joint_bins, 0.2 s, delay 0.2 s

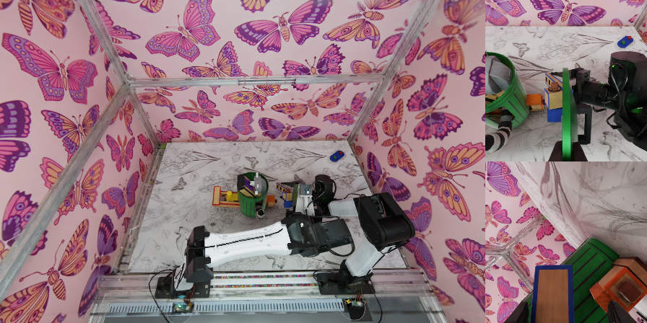R joints 11 101 35 35 -46 105, 361 -115 80, 45 82 -35, -68 7 -73, 62. L joints -83 114 117 -68 -55 -65, 190 -114 274, 84 -14 -53, -12 -99 8, 9. Camera -105 73 888, 62 0 -78, -2 -100 -1

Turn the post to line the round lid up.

128 129 129 129 126 127 167 128 128 128 128 128 128 0
